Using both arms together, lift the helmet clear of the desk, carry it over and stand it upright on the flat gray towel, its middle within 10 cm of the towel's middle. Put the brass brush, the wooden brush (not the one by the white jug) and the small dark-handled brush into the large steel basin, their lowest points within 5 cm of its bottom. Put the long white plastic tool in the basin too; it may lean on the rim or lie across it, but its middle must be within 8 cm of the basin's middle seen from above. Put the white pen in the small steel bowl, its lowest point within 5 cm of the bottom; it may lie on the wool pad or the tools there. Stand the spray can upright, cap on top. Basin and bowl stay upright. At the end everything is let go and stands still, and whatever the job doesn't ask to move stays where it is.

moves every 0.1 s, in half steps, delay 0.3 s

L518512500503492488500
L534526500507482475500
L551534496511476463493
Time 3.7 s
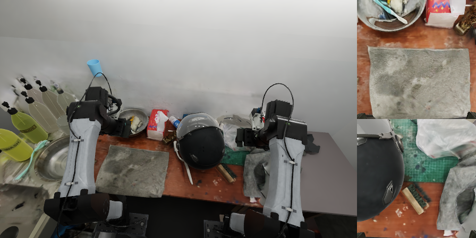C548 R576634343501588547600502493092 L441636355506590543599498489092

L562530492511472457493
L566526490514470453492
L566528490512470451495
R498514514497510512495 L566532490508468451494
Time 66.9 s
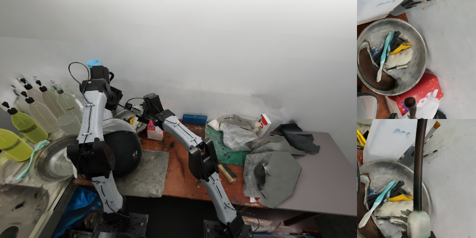C548 R447653404431545556527443578017 L427636401495580560538446575036

L501524510
L501524508494500497500
L499524508
L499524508
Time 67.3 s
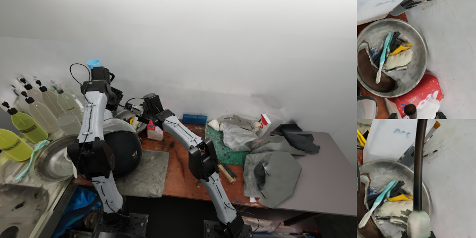C548 R447653404431545556527443578017 L427637402495580560538446575036

L499524508
L499524508494500499463
L499522508494500499463
L499516506496500500487
R499496496 L500510504498500500492
R499492496 L500506502498500500492
R497492496 L500504502500500500492
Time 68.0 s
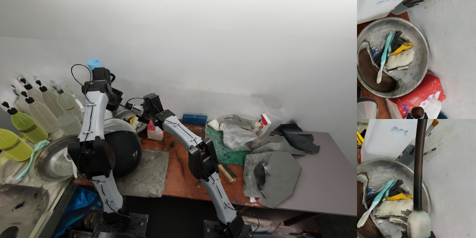C548 R447654404432545558528443578017 L427639403495581558538447576008

R497492496 L500504502
R497492496 L500504502
R497492496
R497490496
R497490496
R497490496
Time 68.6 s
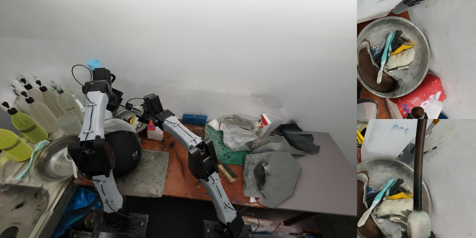C548 R447655404432546557528444578017 L427640403495581558538448576008

R497490496
R497490496
R497490496
R497490496
R497490496
R497490496
R497490496
R497492496
R497492496
R497492496
R497492496
R497492496
R497492496
R497492496
R497492496
R498492498500498500524
R496492498500498500524
R498492498500500500518
R514498514498512500500 L503496494
R527506526496518498500 L505492495
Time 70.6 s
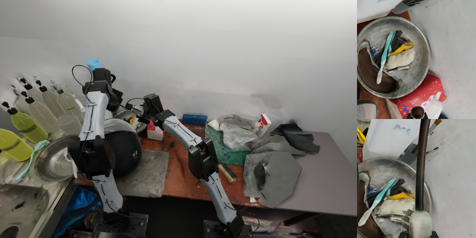C548 R445654402428545553523443579039 L427640404494581558538448576008

R527506526496518498500 L505492495
R535498512498516500500 L505492495
R540488499498514500500 L505492495
R555478481498510500500 L505492495
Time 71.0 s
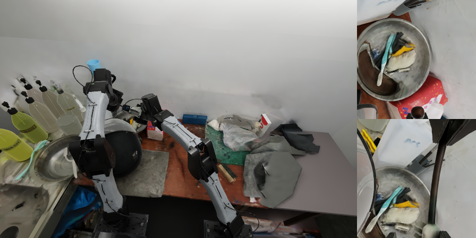C548 R444653401427545552521443579039 L426641404494581558538448577008

R566464470500508500500 L505492495
R572486487500506500500 L479472493
R573514509500506500500 L455454492
R558542519 L453446504506502501492
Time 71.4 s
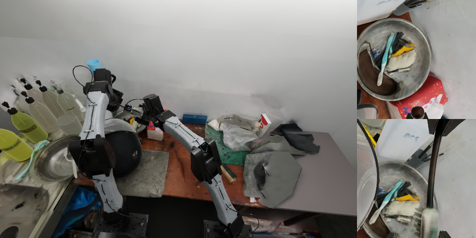C548 R448651398429546554523444579039 L426641404494582558538448577008

R556566519495502495500 L436448510510502503492
R553566513495498495500 L433460508505506505492
R547548508497496496500 L438468508505506505492
R555538511496500498500 L434464510512514514492
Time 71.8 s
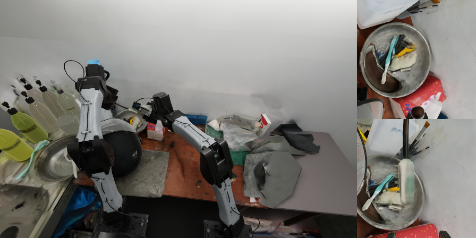C548 R460649400431544558528443577039 L421634401495582557538449577008

R563536512494504501500 L435464506517520522492
R571546515484512500509 L425462501516526532492
R576554518478518499509 L420462494513528540492
R576558520472524500510 L419460486512530546492
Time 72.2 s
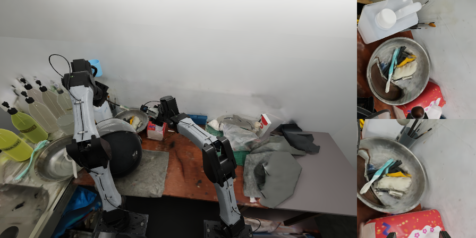C548 R468656402433546558529445578039 L411628401493579561543447573008

R576564518468528502506 L417454488514532552492
R578562520468530502509 L418462480505530553492
R582566524468532500506 L421466472499528552492
R583570529468534500507 L421472470496526552492
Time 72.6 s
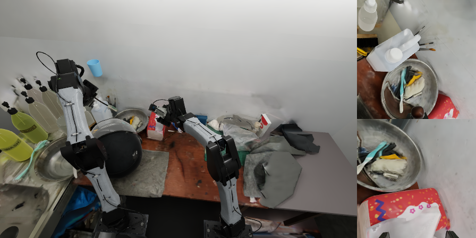C548 R478660406438551559536451580052 L399626400487574566559453566008

R583572533468534500505 L417476471494524552492
R580572538468534500500 L415486471486524549492
R577576546468534500500 L413498473480522548492
R574586552468534500500 L412524475474520545492
